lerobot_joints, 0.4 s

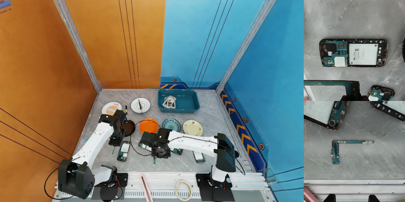R joints 71 104 86 -72 -1 72, 109 13 108, -1 -1 -100, -3 -100 1, 33. L joints -14 72 59 -79 1 -96, 176 257 128, -2 -1 -100, 99 -14 -1, 14. Camera -125 64 874, 65 0 -76, 1 -100 0
{"right_j1.pos": 70.5, "right_j2.pos": 104.5, "right_j3.pos": 86.3, "right_j4.pos": -72.4, "right_j5.pos": -0.7, "right_j6.pos": 72.3, "right_grip.pos": 36, "left_j1.pos": -14.0, "left_j2.pos": 71.8, "left_j3.pos": 59.1, "left_j4.pos": -78.7, "left_j5.pos": 1.1, "left_j6.pos": -95.9, "left_grip.pos": 15}

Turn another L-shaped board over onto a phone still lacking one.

{"right_j1.pos": 71.3, "right_j2.pos": 108.5, "right_j3.pos": 85.0, "right_j4.pos": -67.1, "right_j5.pos": -0.7, "right_j6.pos": 72.7, "right_grip.pos": 34, "left_j1.pos": -14.5, "left_j2.pos": 77.6, "left_j3.pos": 56.4, "left_j4.pos": -70.1, "left_j5.pos": 0.9, "left_j6.pos": -95.5, "left_grip.pos": 8}
